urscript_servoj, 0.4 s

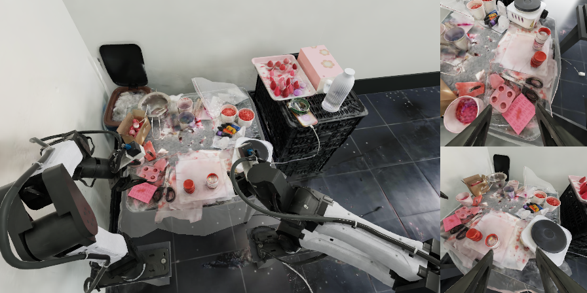R joints 48 25 19 -29 24 16, 196 -110 143, 81 30 -51, 35 -94 0, 63. L joints 19 87 52 -60 45 96, 255 193 101, 18 -68 -71, -96 -26 1, 63. Camera -123 -2 775, 54 -8 -84, -15 -99 0
servoj([0.8437, 0.4374, 0.3382, -0.4988, 0.4203, 0.2710]) # right
rq_move(80) # right
servoj([0.3332, 1.5267, 0.9155, -1.0464, 0.7838, 1.6734]) # left
rq_move(79) # left

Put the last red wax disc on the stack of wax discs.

halt
